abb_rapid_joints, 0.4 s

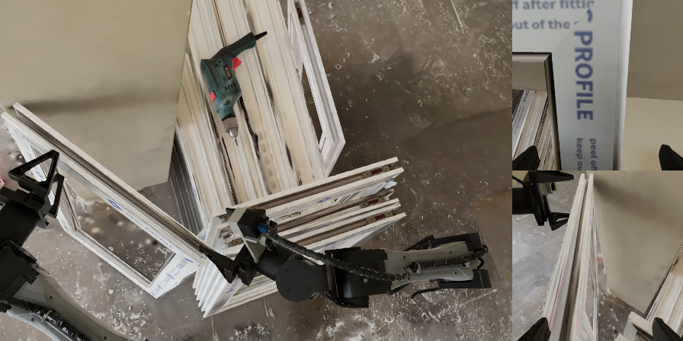R joints 70 120 124 -33 33 25, 288 203 916, 76 50 -41, 49 -86 -13, 80. L joints 30 120 111 -36 75 -44, 503 412 880, 64 -75 -19, 10 -16 98, 93. Camera 255 335 1611, 14 -32 -94, -43 -87 24
T_ROB_R: MoveAbsJ [69.6,120.2,123.6,-32.9,33.0,25.3], vmax, fine, tool0;
T_ROB_R: g_MoveTo 80.0;
T_ROB_L: MoveAbsJ [30.0,120.2,110.8,-36.1,75.0,-44.1], vmax, fine, tool0;
T_ROB_L: g_MoveTo 93.2;

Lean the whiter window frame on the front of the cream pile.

T_ROB_R: MoveAbsJ [73.0,126.4,131.2,-31.5,38.4,24.2], vmax, fine, tool0;
T_ROB_R: g_MoveTo 79.2;
T_ROB_L: MoveAbsJ [31.0,125.8,113.8,-27.7,78.5,-50.9], vmax, fine, tool0;
